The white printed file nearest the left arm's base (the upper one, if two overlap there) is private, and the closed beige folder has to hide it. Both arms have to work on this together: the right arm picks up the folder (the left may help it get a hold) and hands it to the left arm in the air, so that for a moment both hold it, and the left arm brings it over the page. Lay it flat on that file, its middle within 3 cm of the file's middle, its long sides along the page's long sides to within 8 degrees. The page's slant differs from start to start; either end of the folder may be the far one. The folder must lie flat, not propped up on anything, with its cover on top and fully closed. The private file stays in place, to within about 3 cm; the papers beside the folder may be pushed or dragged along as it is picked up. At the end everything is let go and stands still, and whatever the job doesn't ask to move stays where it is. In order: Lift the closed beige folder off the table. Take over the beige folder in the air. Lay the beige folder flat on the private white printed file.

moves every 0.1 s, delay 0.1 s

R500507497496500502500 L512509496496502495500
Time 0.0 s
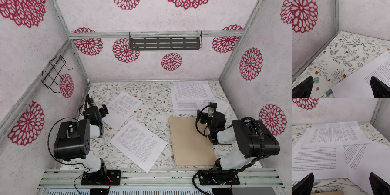C549 R594690385507531595600501493094 L413683389465530589592496538094

R499514494491501503500 L523518493491504491500
R499515492489501504500 L536521490489507488500
R498511492489501505500 L543517489489509487500
R499505493491502506500 L544514488490509486500
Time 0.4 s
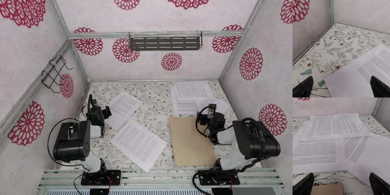C549 R594696382507541591600502492094 L422688387474540588594492532094

R498503495492502506500 L544513487490509486500
R498502495492502506500 L544512488490509486500
R498502495492501505500 L544509489491508486500
R497500495492501505500 L544505489491508486500
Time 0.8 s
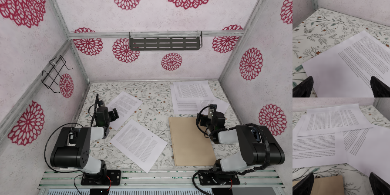C549 R594697380507549587599505489094 L436692383489552585596482523094

R497499495492501505500 L545501491492508486500
R496499494493501506500 L544497493493508487500
R496499494493501506500 L544495492493508487500
R496499493493501506500 L544495490493508487500
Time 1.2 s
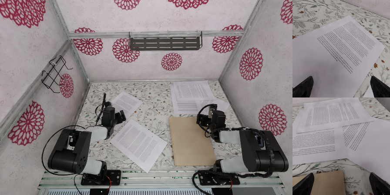C549 R594697378506555583599507488094 L449694380503559580595474516094

R496498494493501506500 L544495490493508487500
R495496494493501506500 L545494490493508487500
R495496494493501506500 L545493489492508487500
R495497493493501506500 L546492489492508486500
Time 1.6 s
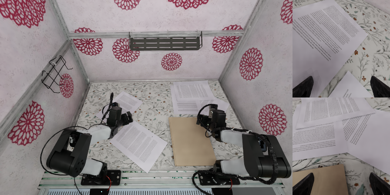C549 R593698376505561579598511486094 L463694376518565574593464509094

R495497493493501506500 L545491488492508486500
R495497492493501506500 L545491487492508487500
R495496492493501506500 L546492486491509487500
R496496495495501504500 L533494490493506491500
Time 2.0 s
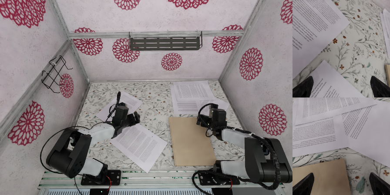C549 R592698373503567574598514484094 L477692372533567567588453503094

R496496494495501504500 L532495490493506491500
R496496494494501505500 L534495488492506491500
R495494493494501505500 L543492486491508489500
R496493495496500504500 L533492490493506491500
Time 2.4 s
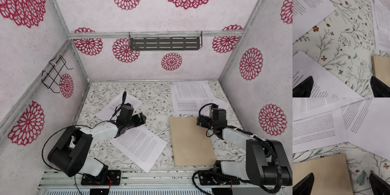C549 R592698371502572570597516481094 L488691368544568559584445500094

R495495493495500504500 L533491489493506491500
R495496491494500505500 L535492487492507490500
R495495491493501506500 L542491484491509489500
R496494494495501505500 L534492488493507491500
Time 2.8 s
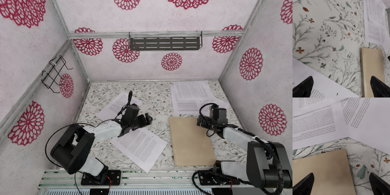C549 R591698369500576565596517480094 L498690364554567550578438498094

R495494492494501505500 L533490488493507491500
R495495490493501505500 L536489487493508490500
R495494488493501505500 L543487484492510488500
R494494487492501505500 L546487481491511486500
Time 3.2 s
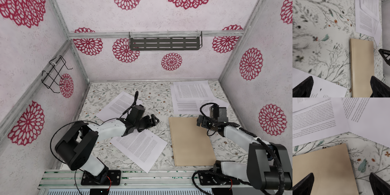C549 R590698367498580560596519478094 L509689359564566540573432497094

R494495485492501506500 L547485481491512485500
R494496485492501506500 L544483484492511486500
R494497485492501506500 L543483484492512485500
R495497486493502506500 L540483485492512484500
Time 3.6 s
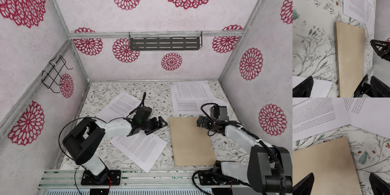C549 R588697363495584555595521476094 L521688353574562525565424497094

R496496488494502506500 L536485486492512485500
R497497489496502506500 L531489488492513485500
R498498491497502506500 L527491490492513486500
R498498492498502505500 L524492492493512487500
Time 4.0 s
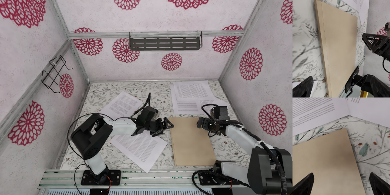C549 R587697360492586550594524474094 L530688349583555511556417498094

R498499494498502504500 L518491494496509489500
R498501494498502504500 L512491498498506492500
R499502494498501503500 L507492501499504494500
R499504493498501503500 L505497503499503496500
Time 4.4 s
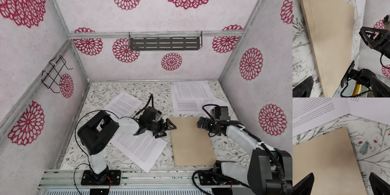C549 R587697359491586550593526472094 L533689346587550501550413500094

R500505493498501502500 L503500505499502497500
R500506492498501502500 L502501507499501497500
R500506493 L501499507499501497500
R500504494 L502497506500501497500
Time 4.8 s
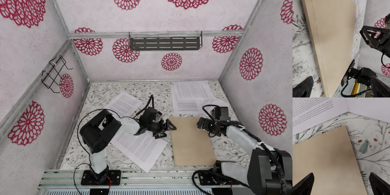C549 R587698358491587549592526472094 L533691346587549498549413501094

R499502496 L502495505500501497500
R499501497 L503494505
R500501497 L503494505
R500501497 L503494505
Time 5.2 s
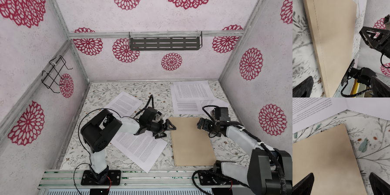C549 R587698358491587549592526471094 L533691346587549497549413502094

R499501497 L503494505
R499501497 L503494505
R499501497 L503494505
R499501497 L503494505
R499501497 L502495505
R499501497 L501497503
R499501497 L500498501
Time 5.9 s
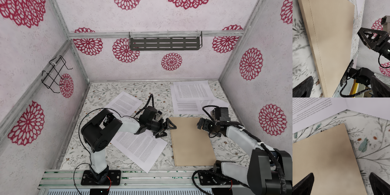C549 R587698358490587549592526471094 L534690348588547498547412501094

hold
hold
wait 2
R500505501 L502506501
R500510502 L504513502
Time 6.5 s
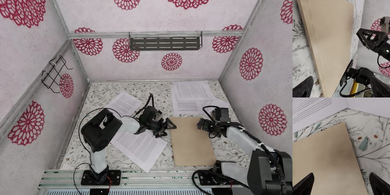C549 R587699357490587549592527471094 L534690348588547497547412501094

R499512503 L506516501
R498512503 L507516500
R498511504 L508510500
R498510504 L509508500
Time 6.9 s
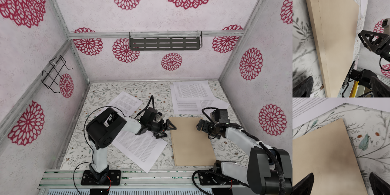C549 R587702357490587548591527470094 L535695348588547497548412503094

R498510504 L513507500
R498510504 L517505499
R496509504 L520503499
R494509503 L520503500
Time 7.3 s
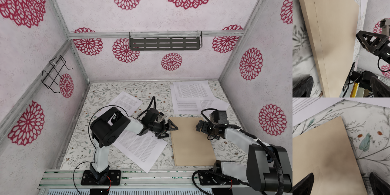C549 R587704357490587549591528470094 L538696349589546497546411502094

R493509501 L516503497508502501500
R493509498 L513503494516506501500
R495508496497501500500 L509503490522509501500
R495507495497500500500 L507503488527512501500
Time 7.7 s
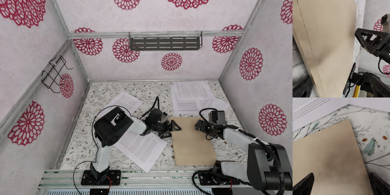C549 R586704359491585552592528471094 L542696348589546497546411495094

R495506495496500501500 L505504487529512501500
R493506495496499502500 L503505486531511501500
R492506494496498502500 L502506486530505502500
R491506494496498502500 L502507487528498503500
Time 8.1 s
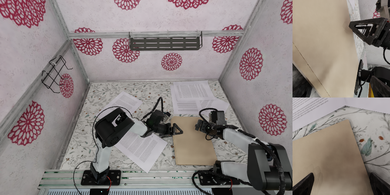C549 R587705359493585552591526469094 L544697346589545499543415469094

R491506495496498502500 L503506492521488504500
R492506495497498502500 L503506497514480504500
R493506495497498503500 L501505501506479503500
R492506495496497503500 L498504503500480502500
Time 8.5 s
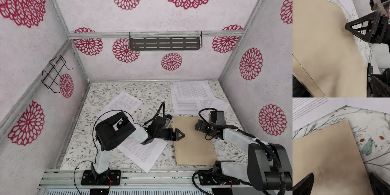C549 R586705359493585552591526469094 L546697344588545516547423457094

R492506494496497503500 L496503504496482500500
R492506494496497503500 L496503503495483499500
R492506495497497503500 L496502504491482496500
R492506495497497503500 L497501506488481494500
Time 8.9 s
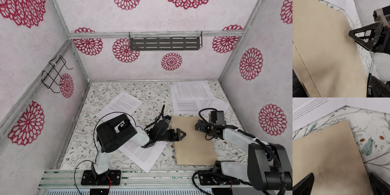C549 R586705359493585552591526469094 L547697345585545528552421467094

R493505494496498502500 L499501507486483491500
R494504494496498502500 L502501506485485490500
R494503494496498502500 L503501505487489490500
R495501494496498502500 L504500504488491491500
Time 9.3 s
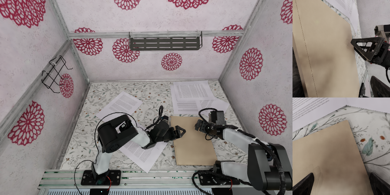C549 R586705359493585552591527469094 L548696348584542535549414486094

R496499494496498502500 L505500503488492491500
R497497495496498502500 L506499503488493491500
R496497495497497502500 L506500502491495493500
R496497497497497502500 L504500500495497496500
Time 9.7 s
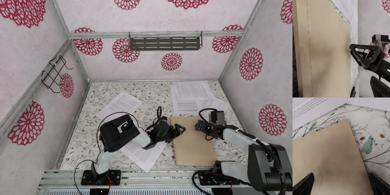C549 R586705358493586551591526469094 L549696349584539536542409499094

R495497498498497502500 L503500498498499498500
R494497499498497502500 L502500498
R494497500499497502500 L502500498
R495497500499497501500 L502500498
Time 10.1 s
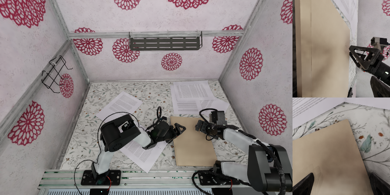C549 R586705358492586550591527468094 L549696349585539537541409503094

R494497499499497502500 L502500498
R494497499499497502500 L502500498
R495497500499497501500 L502500499
R495497500499497501500
R495497500499497501500
R495497500499497501500
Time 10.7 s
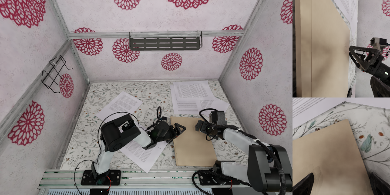C549 R586704358492586550591527468094 L549696349585538537540408503094

R495497500499497501500
R495491497497497510500 L500496500501500498460
R495485495496497518500 L500491499501500496460
R502478497498500524500 L499486499502501494460
R505476498501501524500 L498482499503501493460
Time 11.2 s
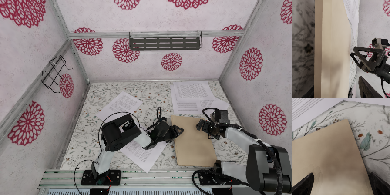C549 R587702357484586548587535466094 L549697349585539537540408504051

R509477496502503523500 L496481498503501492460
R508479495503503523500 L495481497503502492472
R508481494503504523500 L492488494501503496484
R507482494504505522500 L491491492500504497486
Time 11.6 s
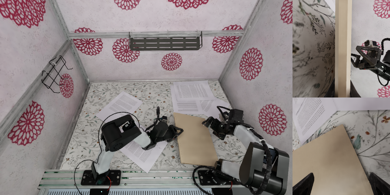C549 R593696356469579552573555460094 L550692349588531536533405501015

R505486494504505522500 L484492496497508497486
R503490495503506522500 L476493499493512496486
R499492497502506522500 L465494506489515497490
R496494499502507521500 L460494509486515497490
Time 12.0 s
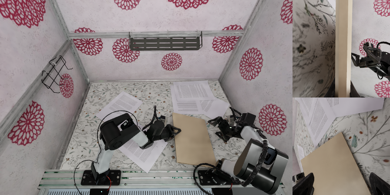C549 R597692355460570559556570455094 L546693350591530530530405503015

R495495499501505518500 L466495504488513498490
R492498501500506518500 L467495504485512499490
R490500502499507518500 L467496504483512500490
R489502503498506516500 L470496504483510501490
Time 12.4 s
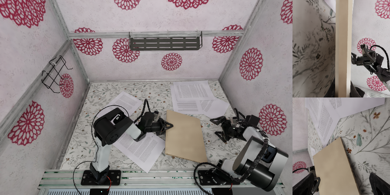C549 R596690355454562564541579454094 L535692357594530519528405511015

R486500507498507517500 L469495509478508502490
R482498511499507518500 L469494512474507503490
R484499509499505515500 L476496506478506504490
R482496511499505515500 L477494506475504505490
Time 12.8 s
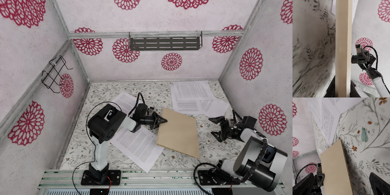C549 R592690357449556565525582449094 L527690365595531509528407523015

R480493514500506516500 L479491505472504506490
R473493515500506518500 L480487509469503507490
R470492515499506520500 L479485512467501507490
R471488517500507520500 L487484510471500506490
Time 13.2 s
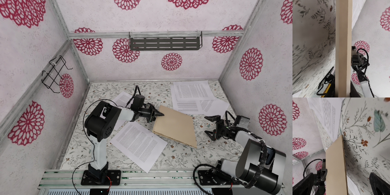C549 R584690359443549566510584446094 L523685373594535502531414540015

R472485518501507520500 L495484507474501504490
R472483517501508519500 L499490499482502501490
R474482516502508518500 L499493494489503499490
R486484515502508512500 L496495490492503498490
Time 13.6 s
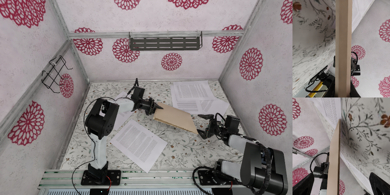C549 R573688362436539566492582443094 L522680380592540500534422553015

R490485514503509512500 L497495491494503498490
R491486514503510511500 L497494492494503498490
R490490511502509510500 L497494492495503498490
R492495509501507508500 L497494493495503498490
